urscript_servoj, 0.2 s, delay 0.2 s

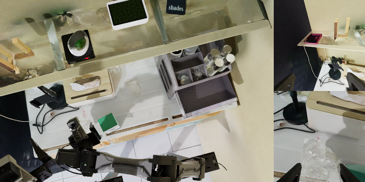R joints 70 125 110 -53 43 49, 276 210 102, 73 3 -69, 16 -98 13, 64. L joints 27 63 120 -69 6 10, 210 310 498, 91 36 -22, 33 -93 -15, 92. Camera 161 15 1096, 21 -5 -98, -24 -97 0
servoj([1.2207, 2.1799, 1.9249, -0.9180, 0.7465, 0.8485]) # right
rq_move(79) # right
servoj([0.4724, 1.1075, 2.0946, -1.1997, 0.1028, 0.1727]) # left
rq_move(0) # left

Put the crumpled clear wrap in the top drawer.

servoj([1.2122, 2.0975, 2.0839, -1.0464, 0.7466, 0.8498]) # right
rq_move(90) # right
